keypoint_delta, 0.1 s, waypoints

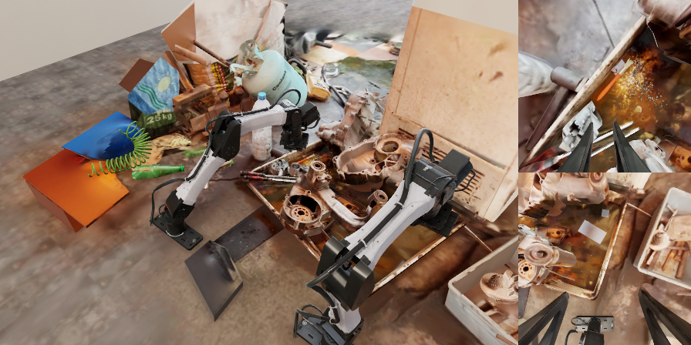R 402 662 565, 30 88 38, 79 0 -61, 92. L 143 853 1082, 14 92 37, 96 -3 -28, 24. Camera 969, 0 67 74, 100 0 0

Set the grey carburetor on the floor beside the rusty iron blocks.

R500500500 L482473482482498521469501492
